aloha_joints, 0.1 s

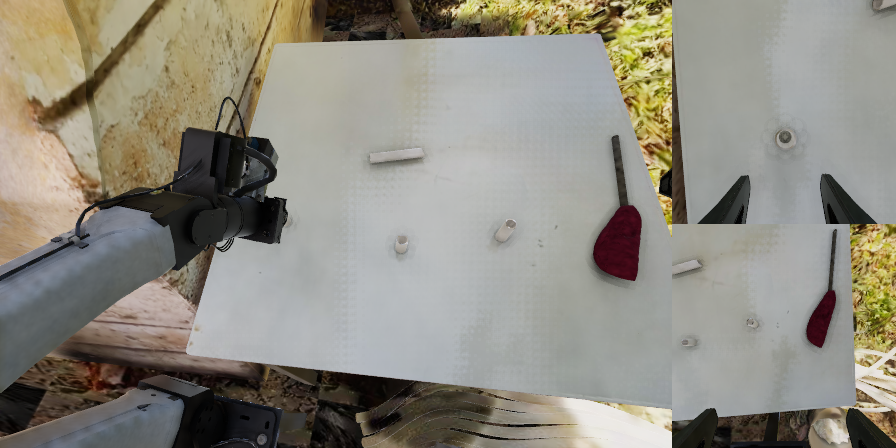R joints -14 77 98 -84 -5 -11, 272 -279 300, 45 -1 -89, -2 -100 0, 92. L joints -4 74 41 -23 0 0, 318 204 83, 54 -5 -84, -9 -100 0, 51. Camera 58 3 553, 47 16 -87, 18 -98 -8
[-0.078, 1.297, 0.712, -0.404, 0.007, 0.008, 0.56, -0.239, 1.347, 1.708, -1.474, -0.096, -0.193, 1.00]

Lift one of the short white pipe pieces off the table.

[-0.083, 1.376, 0.699, -0.309, 0.002, 0.002, 0.54, -0.239, 1.347, 1.708, -1.474, -0.096, -0.193, 1.00]
